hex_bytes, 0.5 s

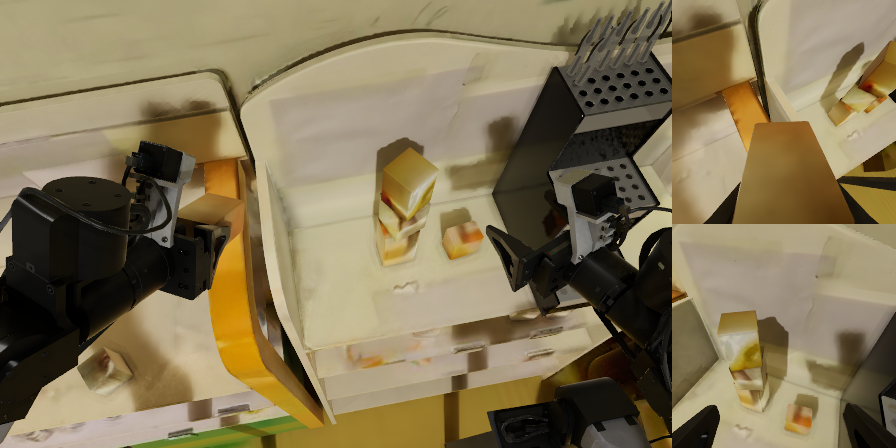R 208 489 272, -47 26 84, 87 -2 49, 91. L -179 443 241, 26 64 72, 95 -3 -32, 51. Camera 777, -5 88 48, 100 5 0

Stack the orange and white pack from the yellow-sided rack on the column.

8008008008027F07FD00DA2DD4AB4D63BB9D904B99
